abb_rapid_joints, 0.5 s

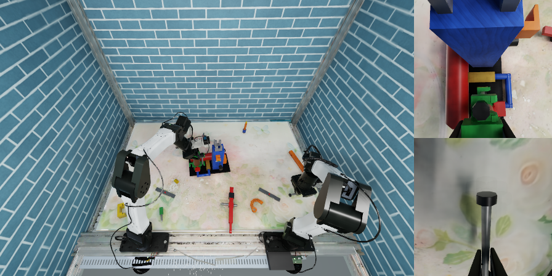R joints -24 86 47 -52 4 54, 204 -408 47, -5 -7 -100, -98 -20 6, 7. L joints -21 109 90 -55 26 58, 369 86 139, 8 -50 -86, -99 -13 -1, 36. Camera -123 35 861, 64 0 -77, 0 -100 -1
T_ROB_R: MoveAbsJ [-23.9,86.1,47.3,-51.8,3.7,54.3], vmax, fine, tool0;
T_ROB_R: g_MoveTo 7.2;
T_ROB_L: MoveAbsJ [-20.5,109.5,90.4,-54.6,26.1,58.4], vmax, fine, tool0;
T_ROB_L: g_MoveTo 35.9;

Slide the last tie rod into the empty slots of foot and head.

T_ROB_R: MoveAbsJ [-0.4,80.5,49.4,-56.9,14.5,67.5], vmax, fine, tool0;
T_ROB_R: g_MoveTo 0.0;
T_ROB_L: MoveAbsJ [-20.8,109.9,90.4,-55.1,25.4,58.3], vmax, fine, tool0;
T_ROB_L: g_MoveTo 0.0;
